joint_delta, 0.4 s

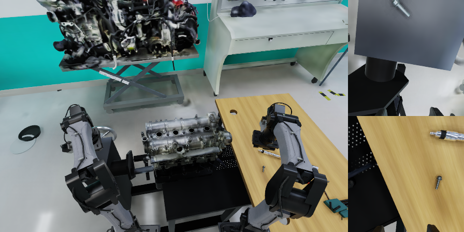R joints -20 90 84 -69 2 -3, 312 -345 185, 22 -9 -97, -30 -96 3, 39. L joints 29 99 97 -72 1 -83, 327 413 205, 23 13 -96, 90 35 26, 40. Camera -111 52 871, 68 0 -74, -2 -100 -2

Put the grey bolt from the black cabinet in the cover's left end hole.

R439610552458477477501 L571591607437533345499
